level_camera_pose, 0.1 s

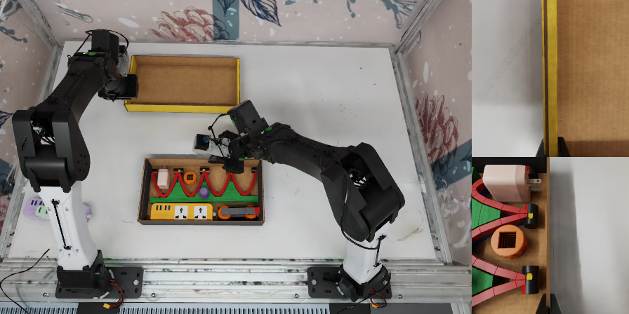R -44 802 321, -68 73 1, 0 -2 100, 2. L -300 804 532, 0 94 34, 100 0 0, 8. Camera 847, 2 92 38, 100 -2 0
R489700330432573501500498600002 L425701383500594534600500500008

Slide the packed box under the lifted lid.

R483696340430572506501493600000 L425701383500594534600500500000
